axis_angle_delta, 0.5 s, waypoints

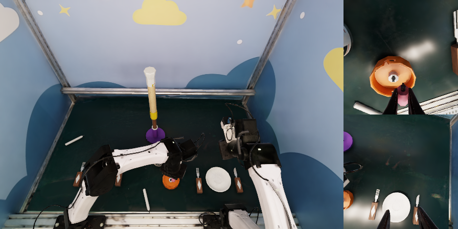R 241 -290 246, 57 4 -82, 20 -98 9, 38. L 187 -86 64, -3 -8 -100, -40 -91 9, 17. Camera -125 -53 885, 64 -2 -77, -1 -100 2

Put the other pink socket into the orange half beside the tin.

right position: 0.1 4.9 -1.9; rotation: -0.42 -0.53 0.74 19.0; gripper: 3.9
left position: 2.3 -1.3 4.3; rotation: -0.68 0.38 0.63 27.8; gripper: 1.2
